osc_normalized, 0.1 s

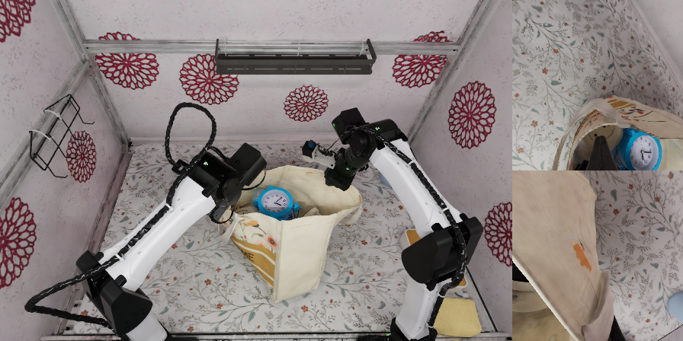R 378 -151 234, 24 19 -95, 84 -52 11, 8. L 298 159 275, 50 25 -83, 78 -55 31, 0. Camera -128 62 891, 64 -1 -77, -1 -100 0

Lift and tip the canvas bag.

[-0.032, -0.010, -0.006, -0.001, -0.002, -0.056, 1.00, 0.028, 0.004, -0.007, 0.001, -0.001, -0.059, 1.00]
